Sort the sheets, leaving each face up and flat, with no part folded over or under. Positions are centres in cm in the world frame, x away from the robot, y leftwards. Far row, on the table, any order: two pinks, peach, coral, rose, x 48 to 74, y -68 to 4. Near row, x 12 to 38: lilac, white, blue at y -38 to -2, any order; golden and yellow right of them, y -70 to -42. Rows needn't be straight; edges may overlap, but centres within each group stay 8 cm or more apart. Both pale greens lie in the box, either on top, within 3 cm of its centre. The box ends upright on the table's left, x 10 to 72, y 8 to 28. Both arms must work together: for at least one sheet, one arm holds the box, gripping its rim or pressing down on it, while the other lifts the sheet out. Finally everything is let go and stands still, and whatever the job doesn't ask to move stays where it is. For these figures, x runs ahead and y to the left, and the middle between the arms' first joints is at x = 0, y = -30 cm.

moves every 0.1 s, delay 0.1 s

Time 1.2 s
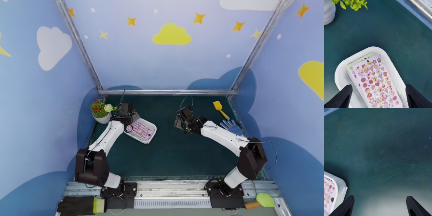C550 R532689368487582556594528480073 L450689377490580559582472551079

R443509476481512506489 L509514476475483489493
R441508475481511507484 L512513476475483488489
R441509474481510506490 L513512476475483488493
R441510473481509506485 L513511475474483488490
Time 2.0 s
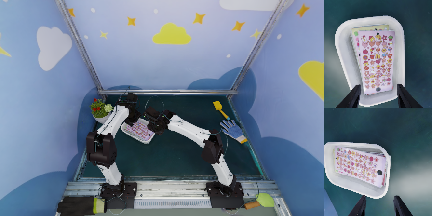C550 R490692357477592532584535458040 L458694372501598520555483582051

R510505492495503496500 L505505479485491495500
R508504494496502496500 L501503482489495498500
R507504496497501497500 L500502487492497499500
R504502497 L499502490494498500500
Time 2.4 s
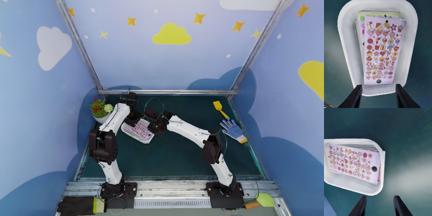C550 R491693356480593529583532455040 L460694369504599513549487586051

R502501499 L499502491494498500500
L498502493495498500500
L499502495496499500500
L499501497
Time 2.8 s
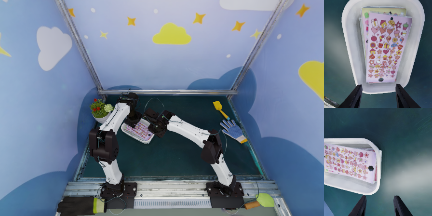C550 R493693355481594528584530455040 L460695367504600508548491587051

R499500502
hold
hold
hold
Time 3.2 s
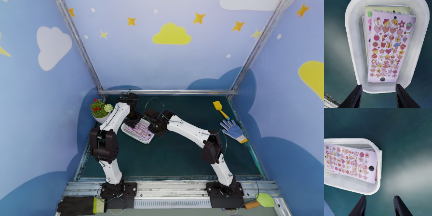C550 R492693355481594528584530455040 L460695366504600507548492588051

hold
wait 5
R497512505 L499513501
R494524510501499500500 L497526501501499500500
R493535513 L496539501
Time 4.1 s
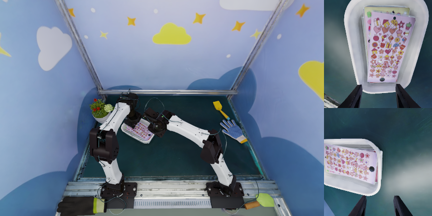C550 R492694356480594529583531454040 L459696366504600507548492588051

R493544514499497498500 L496544501
R495532509499497499500 L497541506502499500500
R497517505 L498542507503499500500
R499505500 L499530506
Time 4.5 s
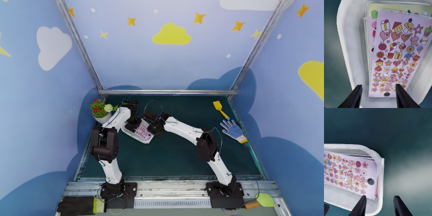C550 R490705360481594528584530455040 L458710366504600505546494589051

L499517505
R501501497 L500506506503500500500
R502502497 L499503503
R502501497 L499504500
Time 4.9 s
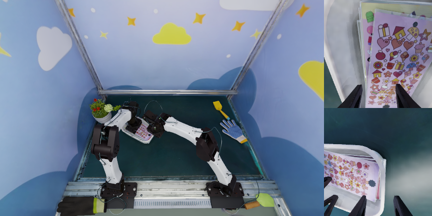C550 R489705361480594528584531455040 L458713367504600507546492589051

R501498498 L499504499
R500496498 L499504498
R500495499 L499503497
R500495499 L499501498
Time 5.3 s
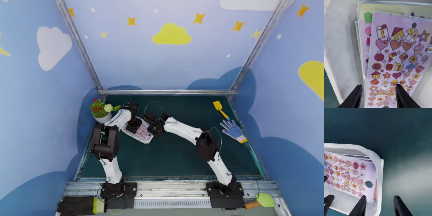C550 R490707360481594527585529456040 L458714367504600507546492589051

R500495500
R500495500
R500495500
R500495500
R500496500
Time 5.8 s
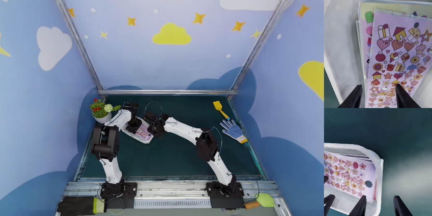C550 R490706360481594527585530456040 L458714367504600507546492589051

R499498500
hold
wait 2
R498508500500500499494 L500502499
R495515499500500500494 L500505499
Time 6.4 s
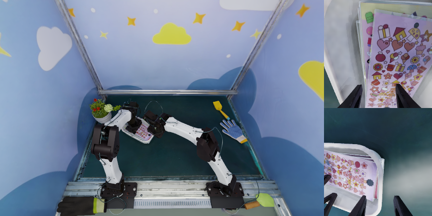C550 R490705360480594528585531456039 L458714367504600507546492589051

R494521502500500499488 L500507500
R495526503500501499490 L501507502
R495523503500501499488 L501507503
R497523501499501498490 L501507503
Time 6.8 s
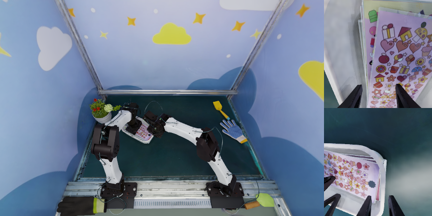C550 R489706361479593529584533457024 L457716366504600506546492589051

R499521500498501497488 L501506503
R499521500498501497490 L501504503
R500521499498501497492 L501504502
R500521499498501497495 L501504502
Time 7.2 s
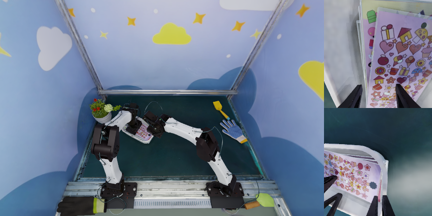C550 R488707361478593529584533457003 L458717366504600507546492589051

R501518499498501497500 L500504501
R501512499 L500503501
R501509499
R501509499
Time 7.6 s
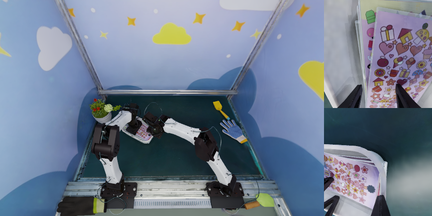C550 R488709362479593529584532456000 L458717367504600507546492589051

R501509499
R501509499
R501509499 L502500503
R501508499 L505500506
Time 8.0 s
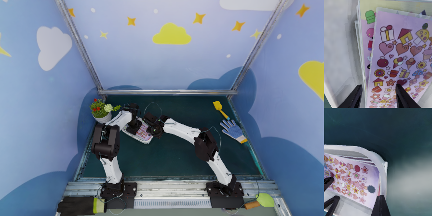C550 R488709362479593529584533456000 L458718367504600507546492589051

R501508499 L506500509
R502508498 L507499512
R502509498 L509499514
R502508498 L510499516
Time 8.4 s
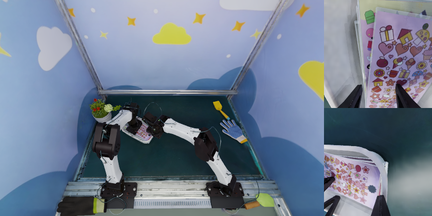C550 R488709362479593530584533456000 L458718368503600505546494589050

R502508498 L509499513
R502508498 L508500511
R502508498 L508500510504500499500
R502508498 L508499511504500499500
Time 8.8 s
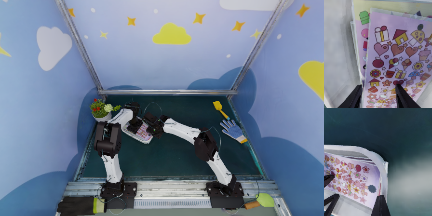C550 R488709362479593530584533456000 L458718368502600504546496589050

R502508498 L508499511504500498500
R502508498 L508500511504500498500
R502508498 L508499510504500498500
R502508498 L508500510503500498500
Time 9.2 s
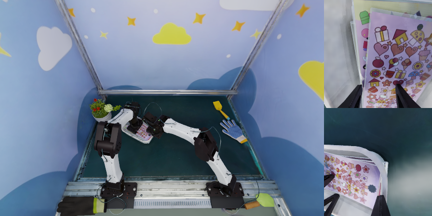C550 R488709362479593530584533456000 L458718368502600504545496589050

R502508498 L507500509503500498500
R502508498 L505500508503500498500
R502508498 L504500507503501498500
R502508498 L504500507503501498500
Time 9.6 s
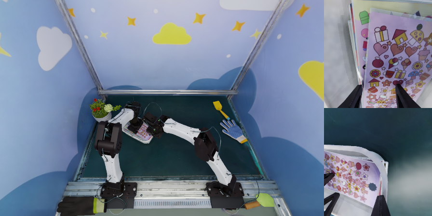C550 R488709362479593530584533456000 L459718369501600504545496589050

R502508498 L504500507503501498500
R502508498 L504499507503501498500
R502508498 L504499507503501498500
R502508498 L504499507503501498500
R502508498 L504499507503501498500
R502508498 L504499507503501498500
R502508498 L504499507503501498500
R502508498 L504499507503501498500
R502508498 L501498501503501498500
R502508498 L497497495503501498500
R502509498 L497497495503501498500
R502508498 L497497496503501498500
R502508498 L499497498
R502508498 L501497500
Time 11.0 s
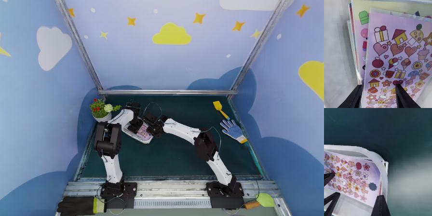C550 R488709362479593530584533456000 L459718369502600506545494589050

R502508498 L503497501
R502508498 L505497502
R502508498 L507497503
R502508498 L509497504
R502508498 L511497505
R502508498 L513497506
R502508498 L512498506501501497500
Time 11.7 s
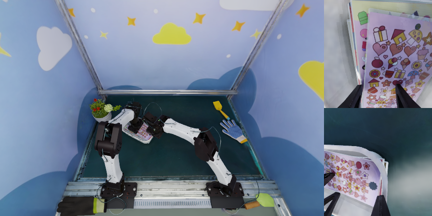C550 R488709362479593530584533456000 L459718369500600505545495589050

R502509498 L512498505502501497500
R502509498 L511498505502501496500
R502508498 L511498505502501496500
R502508498 L511498505502501495500
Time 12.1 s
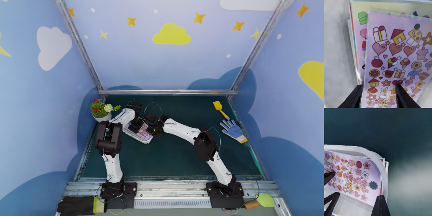C550 R488709362479593530583533456000 L459718369499600505545496589050

R502508498 L511498505502501495500
R502508498 L511498505502501495500
R502508498 L511498505502501495500
R502508498 L511498505502501495500
R503508497 L511498505502501495500
R503508497 L511498505502501495500
R505501496 L510498504502501496500
R507496495 L509498502501500496500
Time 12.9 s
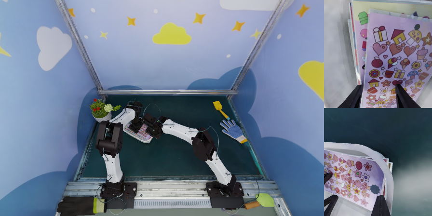C550 R486713363478593530583534456000 L460718370500600506545495589050

R507496495 L508498501501500496500
R507496496 L507498501501500496500
R506495497 L505498499
R505494498 L501499496
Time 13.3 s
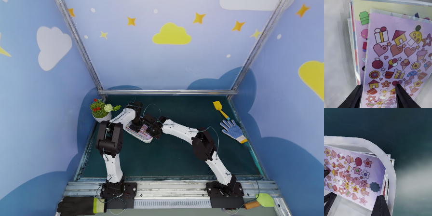C550 R487713362479594529583532455000 L462717372503600508545491589050

R504494498 L498499494
R503494499 L496499492497500502500
R502494499 L491500491496500504500
R501495500 L490500492497499504500
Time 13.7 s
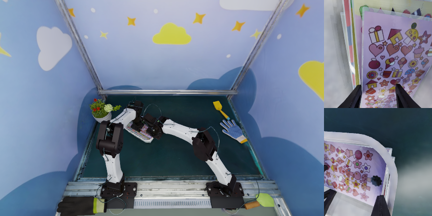C550 R488713361480594528584531455000 L465717373507599510545488588050

R500496500 L490500493497499504500
R500496501 L491500493497500504500
R499497501 L492499494498500504500
R498497501 L493499496499500503500
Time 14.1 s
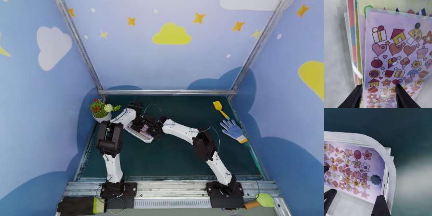C550 R488712361481594528584530456000 L464717371506600507546491589050

R498498502 L495499499
R498498502 L497499500
R498498502 L498499500
R498498501 L498499500
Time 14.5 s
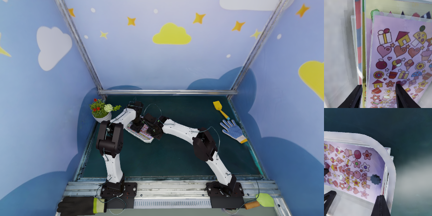C550 R488712361481594528584530456000 L464717371504600507546492589050

R498498501
R498498502
R498498502
R498498502
R498498502
R498498502
R499490501 L503498502503503499500
R500482500 L506498504506505497500
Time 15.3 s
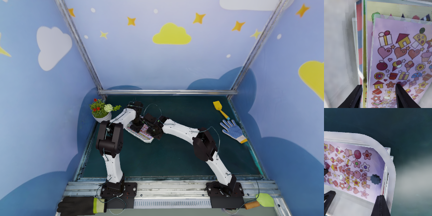C550 R488712361481594528584530456000 L463717371504600507546492588050

R502475499502496500506 L509497506509507495500
R502471500504493500506 L511496509511508493500
R503473501507486500509 L513495512514506491500
R502476502510479500508 L513494514516504489500
